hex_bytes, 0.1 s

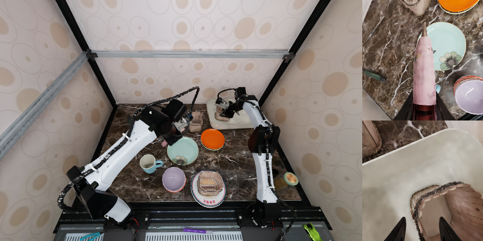R 296 712 657, -37 84 39, 45 -21 87, 44. L -34 537 357, 11 90 42, 60 27 -75, 23. Camera 794, 1 77 64, 100 -1 0

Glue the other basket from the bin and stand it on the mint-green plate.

7FE8067FC7FA7FD7FCFFF800800800800800800FFF
